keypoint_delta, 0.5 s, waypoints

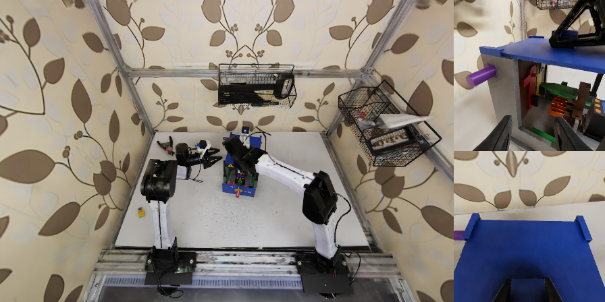R 77 680 576, 15 51 85, 99 0 -17, 26. L -48 745 583, 95 4 30, 30 1 -96, 45. Camera 889, -1 78 63, 100 1 0

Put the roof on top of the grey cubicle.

R500500504488500502514500497 L500499500498500505501501496
